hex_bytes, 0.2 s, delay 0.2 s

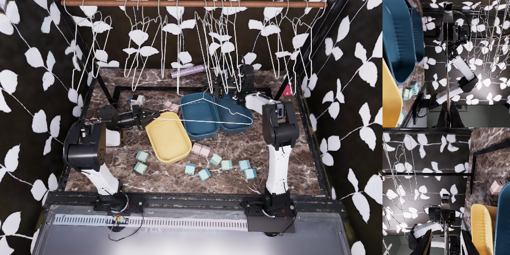R 59 759 641, -99 6 11, 5 100 -2, 36. L -140 765 496, 97 -2 23, -2 -100 2, 4. Camera 961, 0 87 49, 100 0 0

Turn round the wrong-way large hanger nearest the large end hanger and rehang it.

800800800800800800A98800800800800800800FFF
